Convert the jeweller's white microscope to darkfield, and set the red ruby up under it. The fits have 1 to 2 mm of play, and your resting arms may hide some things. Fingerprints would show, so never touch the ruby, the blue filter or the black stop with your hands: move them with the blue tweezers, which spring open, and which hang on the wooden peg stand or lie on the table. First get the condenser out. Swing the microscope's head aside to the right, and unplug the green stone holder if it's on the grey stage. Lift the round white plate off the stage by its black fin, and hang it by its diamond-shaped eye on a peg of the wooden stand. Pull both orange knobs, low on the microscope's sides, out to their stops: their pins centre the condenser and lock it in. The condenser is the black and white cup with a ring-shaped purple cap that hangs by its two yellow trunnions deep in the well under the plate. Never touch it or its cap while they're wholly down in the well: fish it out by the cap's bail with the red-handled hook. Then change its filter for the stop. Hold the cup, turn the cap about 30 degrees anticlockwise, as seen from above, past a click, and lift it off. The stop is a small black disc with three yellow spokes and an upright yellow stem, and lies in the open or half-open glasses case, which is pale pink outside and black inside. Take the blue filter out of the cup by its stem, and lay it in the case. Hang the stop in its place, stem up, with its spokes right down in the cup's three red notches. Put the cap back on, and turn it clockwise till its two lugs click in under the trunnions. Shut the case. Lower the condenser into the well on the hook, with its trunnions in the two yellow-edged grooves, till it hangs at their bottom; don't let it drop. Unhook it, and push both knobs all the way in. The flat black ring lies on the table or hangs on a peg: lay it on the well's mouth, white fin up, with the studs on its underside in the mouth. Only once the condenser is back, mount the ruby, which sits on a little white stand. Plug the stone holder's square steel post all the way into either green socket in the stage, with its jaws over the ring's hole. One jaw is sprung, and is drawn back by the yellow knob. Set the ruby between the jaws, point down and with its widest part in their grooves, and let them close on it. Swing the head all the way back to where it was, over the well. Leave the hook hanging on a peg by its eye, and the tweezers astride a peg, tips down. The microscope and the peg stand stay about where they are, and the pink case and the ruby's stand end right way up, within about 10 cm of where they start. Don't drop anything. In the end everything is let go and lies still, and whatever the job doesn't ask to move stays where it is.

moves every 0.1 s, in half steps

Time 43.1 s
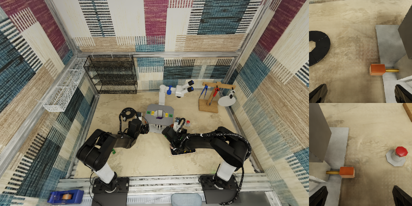C551 R537707363514557581599499483092 L475707374515556581598500482093

R505498497
R505500497
R505500497
R504500498
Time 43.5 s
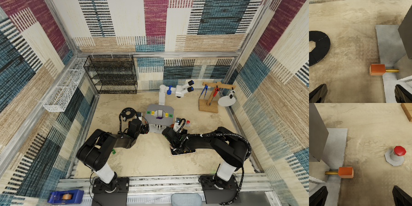C551 R538707363515557581598500482092 L475707374515556581598500482093

hold
hold
hold
R503508514 L504508513
R506518526 L509516527
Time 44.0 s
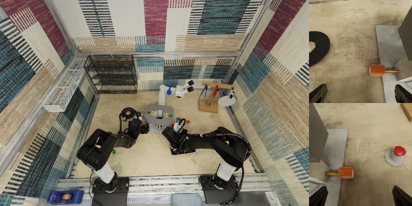C551 R537707363514556582598501482092 L475707375515556581598500482093

R507526532 L510520533
R507532532 L508520530
R502530526 L502512523
R497526521496496500500 L503510521
